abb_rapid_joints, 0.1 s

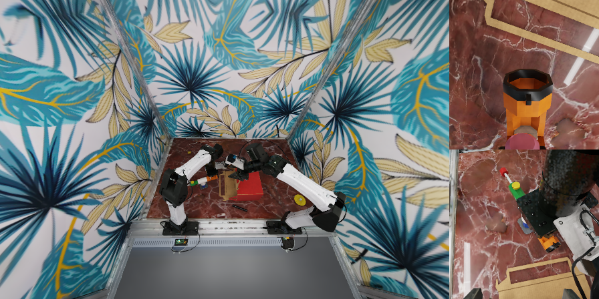R joints 45 81 84 -48 -25 -25, 222 15 294, 13 75 -65, 99 -17 0, 55. L joints -30 104 89 -75 0 38, 290 134 132, -1 2 -100, -93 -36 0, 20. Camera -105 62 890, 63 -2 -78, -1 -100 2
T_ROB_R: MoveAbsJ [45.0,81.4,83.5,-47.7,-25.1,-25.1], vmax, fine, tool0;
T_ROB_R: g_MoveTo 55.3;
T_ROB_L: MoveAbsJ [-30.4,103.7,89.2,-75.2,-0.3,38.1], vmax, fine, tool0;
T_ROB_L: g_MoveTo 20.0;

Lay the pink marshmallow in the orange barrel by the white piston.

T_ROB_R: g_MoveTo 55.6;
T_ROB_L: MoveAbsJ [-30.6,102.7,86.9,-72.9,-0.4,39.4], vmax, fine, tool0;
T_ROB_L: g_MoveTo 13.8;
